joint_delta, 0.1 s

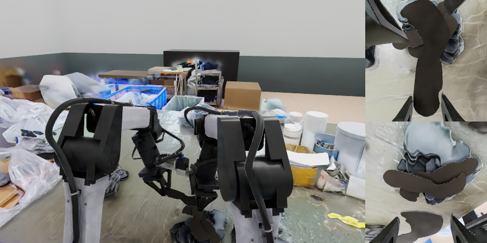R joints 18 112 95 -74 -12 85, 337 -7 106, -9 20 -98, -91 -41 0, 64. L joints 1 112 94 -77 24 101, 353 98 114, -7 -39 -92, -99 15 1, 36. Camera -170 -83 560, 90 22 -37, 23 -97 0

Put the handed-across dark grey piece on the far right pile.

R500497481508500506498 L500500500500500500487
